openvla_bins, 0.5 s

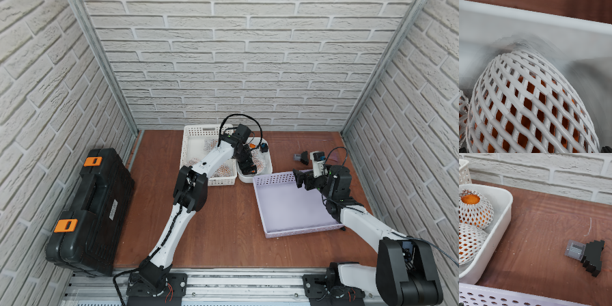R 311 64 895, -26 -45 86, 96 -23 17, 93. L 103 54 1034, 49 42 77, 23 78 -58, 88. Camera 897, 0 -63 -78

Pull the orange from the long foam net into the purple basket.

91 118 135 134 89 96 241 104 103 103 157 139 119 243
